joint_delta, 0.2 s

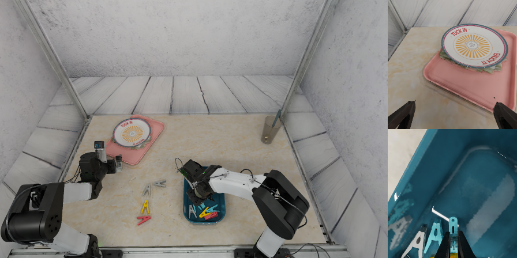R joints 47 95 54 -38 3 13, 222 -77 37, 19 11 -98, 55 -83 1, 11. L joints 3 88 26 34 0 1, 390 326 89, 89 5 -45, 4 -100 -2, 93. Camera -153 -57 875, 67 0 -74, -1 -100 0

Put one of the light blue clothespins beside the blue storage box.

R502488509481500503489 L500500500500500500501
